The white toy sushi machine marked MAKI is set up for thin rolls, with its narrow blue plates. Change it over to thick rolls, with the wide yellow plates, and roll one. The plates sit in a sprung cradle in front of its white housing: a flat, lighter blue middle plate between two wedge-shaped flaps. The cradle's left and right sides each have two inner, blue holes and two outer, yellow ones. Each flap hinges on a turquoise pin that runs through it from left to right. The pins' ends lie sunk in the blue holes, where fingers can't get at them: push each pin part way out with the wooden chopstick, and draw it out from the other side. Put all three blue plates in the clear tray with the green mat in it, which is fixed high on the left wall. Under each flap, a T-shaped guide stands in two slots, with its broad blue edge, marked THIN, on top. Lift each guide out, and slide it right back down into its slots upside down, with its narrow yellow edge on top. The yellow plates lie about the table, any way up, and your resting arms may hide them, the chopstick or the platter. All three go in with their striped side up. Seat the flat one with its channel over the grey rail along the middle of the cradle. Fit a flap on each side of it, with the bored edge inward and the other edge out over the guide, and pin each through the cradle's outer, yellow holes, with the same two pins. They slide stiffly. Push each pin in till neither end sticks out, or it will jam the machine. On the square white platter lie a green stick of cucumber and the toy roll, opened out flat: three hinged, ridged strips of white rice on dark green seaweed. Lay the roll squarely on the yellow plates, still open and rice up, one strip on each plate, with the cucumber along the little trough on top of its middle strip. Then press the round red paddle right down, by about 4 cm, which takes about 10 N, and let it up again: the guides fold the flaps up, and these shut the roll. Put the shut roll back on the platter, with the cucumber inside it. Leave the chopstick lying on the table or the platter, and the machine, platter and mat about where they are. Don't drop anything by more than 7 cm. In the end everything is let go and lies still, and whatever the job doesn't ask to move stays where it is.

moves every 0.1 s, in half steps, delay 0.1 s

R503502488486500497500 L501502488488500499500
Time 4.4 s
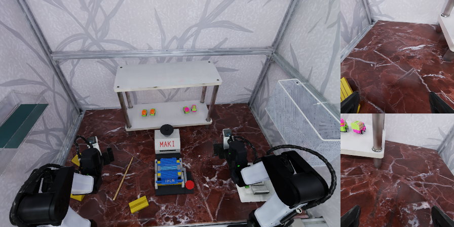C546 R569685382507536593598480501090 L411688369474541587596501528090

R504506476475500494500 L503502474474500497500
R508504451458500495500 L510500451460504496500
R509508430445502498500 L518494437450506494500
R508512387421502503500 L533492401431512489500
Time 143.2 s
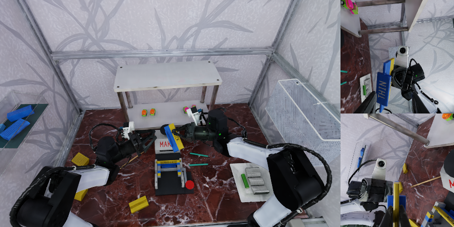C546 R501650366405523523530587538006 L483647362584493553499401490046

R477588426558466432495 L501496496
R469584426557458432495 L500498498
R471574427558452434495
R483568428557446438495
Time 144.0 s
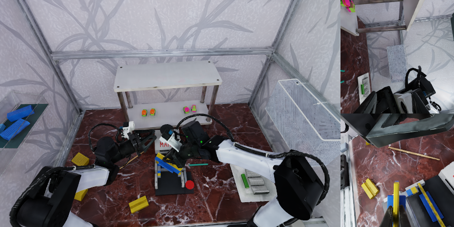C546 R491669343425565507532526591006 L483646361585492552497401489046

R518548430534442455495 L501504502
R519538441526452463495 L502504500
R517530451518460470495 L502504500
R516524463512470476495 L502504500
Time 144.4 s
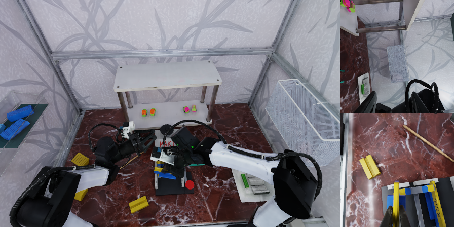C546 R490674333437578502508504600006 L483646361585492552497401489046

R516520471507478481495 L502504500
R516516479502486486495 L500504500
R514512485499492489495 L500504500
R514510487496496493495 L500504500
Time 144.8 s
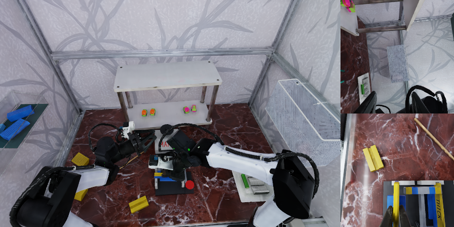C546 R491675330442582501497497600006 L483646361585492552497401489046

R511510488493498494495
R512508486493498494495
R512508486493498494495
R509508488495498495495
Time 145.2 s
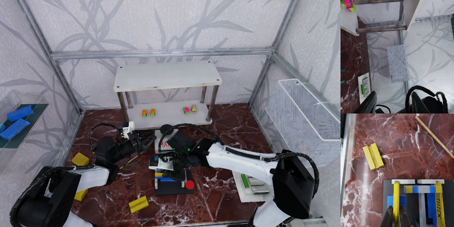C546 R491675330444583500496497600006 L483646361585492552497401489046

R504504491
R501502494
hold
hold
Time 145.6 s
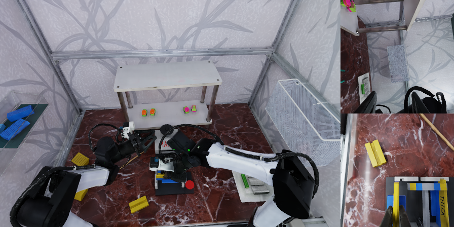C546 R493676329446584499496499600006 L483646361585492552497401490046

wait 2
R493514504500498506495
R487526509502498509495
R487528509502498509495
R494534507
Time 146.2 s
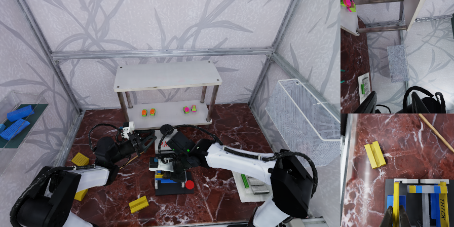C546 R491678329444583499495498600006 L483646361585492552497401490046

R499530506
R500530506
R503530505500500502495
R503526505
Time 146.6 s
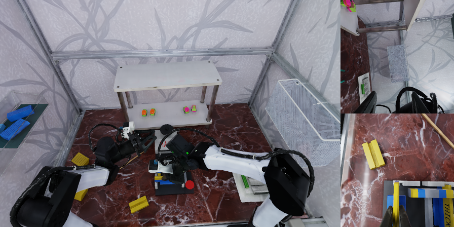C546 R490682329443582498494498600006 L483646361585492552497401490046

R504522507
R504522509498500501495
R505522512
R506520510
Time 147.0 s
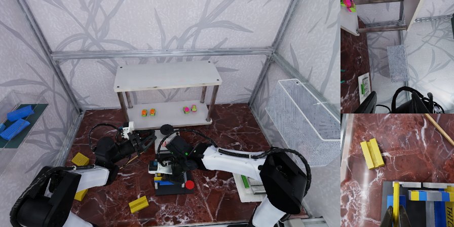C546 R490683330443582498493498600006 L483646361585492552497401490046

R504512507
R503508505
R505508503
R505508503
R505508503
